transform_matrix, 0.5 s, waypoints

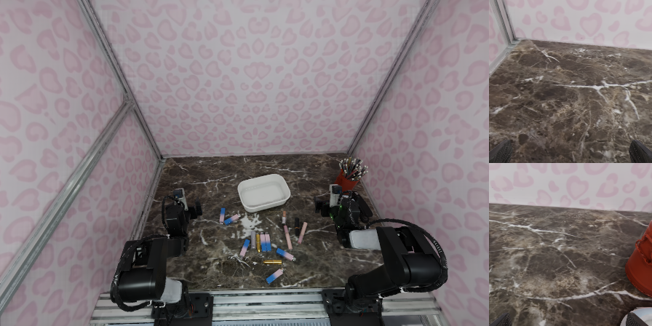R 386 -306 92, 92 3 -39, 5 -100 4, 94. L 379 332 107, 94 8 -33, 10 -99 4, 94. Camera -90 77 893, 66 -1 -75, -2 -100 -1
right matrix: 0.384 0.046 0.922 0.386 0.053 -0.998 0.027 -0.306 0.922 0.039 -0.386 0.092; gripper: 0.094
left matrix: 0.329 0.096 0.939 0.379 0.070 -0.995 0.077 0.332 0.942 0.041 -0.334 0.107; gripper: 0.094

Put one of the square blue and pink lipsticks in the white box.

left matrix: 0.694 0.055 0.718 0.331 0.087 -0.996 -0.008 0.277 0.715 0.068 -0.696 0.056; gripper: 0.079
